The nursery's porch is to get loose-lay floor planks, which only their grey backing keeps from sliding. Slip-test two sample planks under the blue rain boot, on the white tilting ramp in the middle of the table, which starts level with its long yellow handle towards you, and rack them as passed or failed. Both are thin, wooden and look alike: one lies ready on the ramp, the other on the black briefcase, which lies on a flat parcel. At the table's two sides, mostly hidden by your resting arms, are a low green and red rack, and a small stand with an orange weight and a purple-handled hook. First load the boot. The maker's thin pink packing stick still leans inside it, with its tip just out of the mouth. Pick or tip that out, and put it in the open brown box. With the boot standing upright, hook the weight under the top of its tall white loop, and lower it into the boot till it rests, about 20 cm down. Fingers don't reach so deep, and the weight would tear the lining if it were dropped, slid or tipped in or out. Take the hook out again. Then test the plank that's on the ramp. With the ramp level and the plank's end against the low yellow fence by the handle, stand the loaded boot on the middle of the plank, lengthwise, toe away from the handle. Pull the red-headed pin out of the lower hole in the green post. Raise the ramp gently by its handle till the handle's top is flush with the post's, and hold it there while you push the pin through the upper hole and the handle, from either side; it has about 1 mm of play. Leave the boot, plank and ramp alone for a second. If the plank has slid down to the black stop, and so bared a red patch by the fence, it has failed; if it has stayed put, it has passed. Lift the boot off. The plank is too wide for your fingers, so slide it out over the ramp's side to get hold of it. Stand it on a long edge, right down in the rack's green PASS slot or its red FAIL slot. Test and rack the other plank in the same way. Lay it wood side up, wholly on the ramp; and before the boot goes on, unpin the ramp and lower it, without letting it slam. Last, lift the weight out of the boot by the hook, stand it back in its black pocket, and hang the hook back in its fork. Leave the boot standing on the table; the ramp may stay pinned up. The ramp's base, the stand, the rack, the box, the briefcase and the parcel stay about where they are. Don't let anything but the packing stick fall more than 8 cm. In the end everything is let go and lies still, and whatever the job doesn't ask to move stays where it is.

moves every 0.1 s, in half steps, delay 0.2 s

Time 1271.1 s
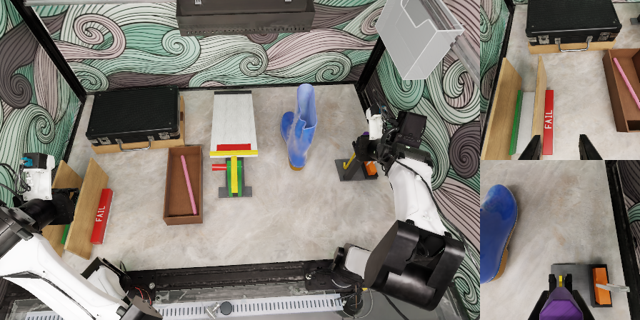C558 R587672372496572569600500505020 L400647324497566575600501503033

R498504501
R498504501
hold
hold
hold
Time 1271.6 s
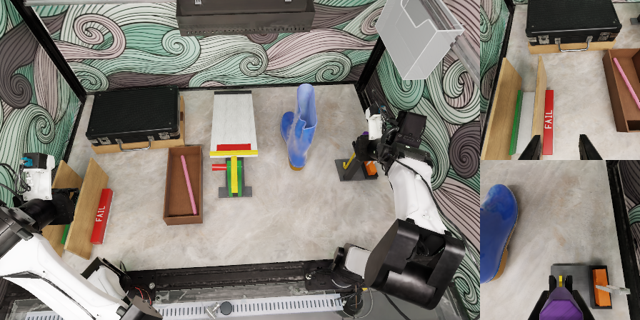C558 R587672373496572569600500506020 L400647324497566575600501503033

hold
R500500500500500500523
R500500500500500500523
R500500500500500500519
hold
hold
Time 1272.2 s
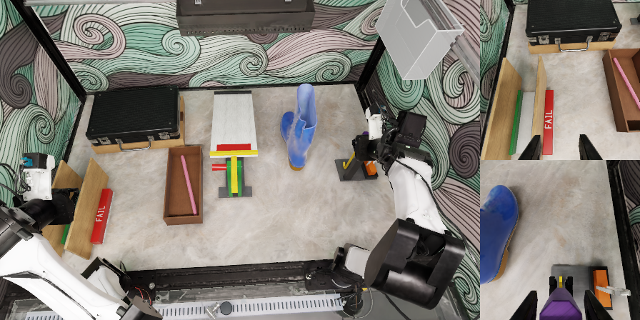C558 R587672373495572570600500506041 L400647324497566575600501503033

hold
R501484481
R502466462
R501440440
R495416427
R482394427509498500500
R468392431513496502500
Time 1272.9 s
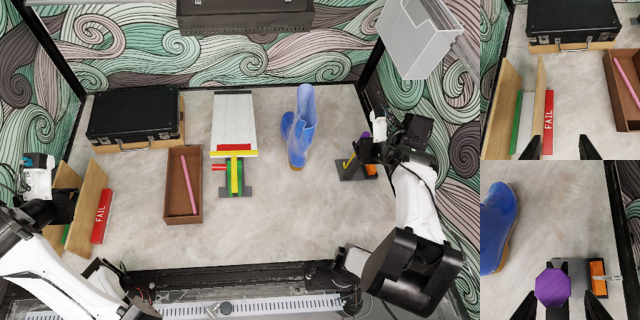C558 R588669368496572569600500505041 L400647324497566575600501503033

R460408438512496505500
R461422446510496506500
R472452463505498504500
R483476478
R490490487
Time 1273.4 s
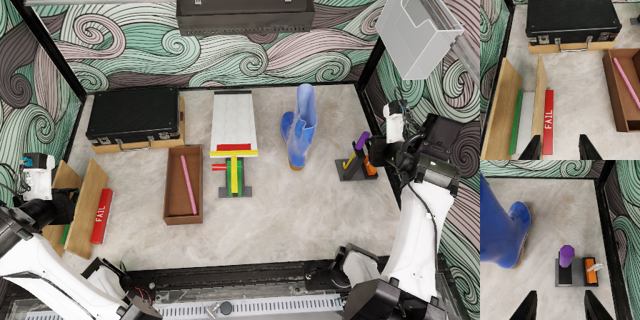C558 R584648357496563577600498506041 L400647324497566575600501503033

R492492491
R493490492
R494488494
R495488496
R498488497
